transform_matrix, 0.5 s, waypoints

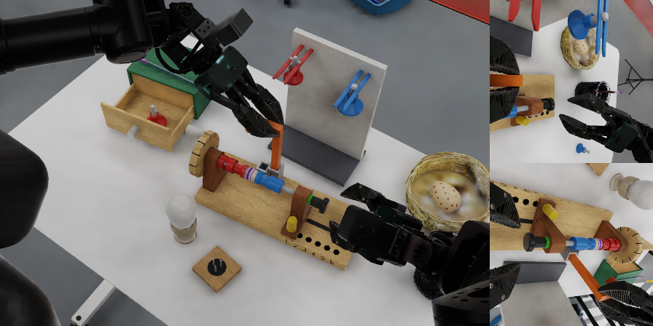R 530 -153 118, 31 74 -59, 81 12 57, 46. L 572 10 178, 10 -78 -62, -99 -13 1, 14. Camera 18 -325 967, 47 34 -81, 59 -81 0
right matrix: -0.496 0.810 0.312 0.530 0.659 0.117 0.743 -0.153 0.566 0.574 -0.592 0.118; gripper: 0.046
left matrix: 0.090 -0.991 0.096 0.572 -0.610 -0.131 -0.781 0.010 0.787 0.012 -0.617 0.178; gripper: 0.014

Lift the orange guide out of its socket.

right matrix: -0.496 0.810 0.312 0.531 0.659 0.118 0.743 -0.153 0.565 0.575 -0.592 0.119; gripper: 0.047
left matrix: 0.070 -0.990 0.121 0.572 -0.592 -0.139 -0.794 0.012 0.803 -0.016 -0.596 0.154; gripper: 0.000
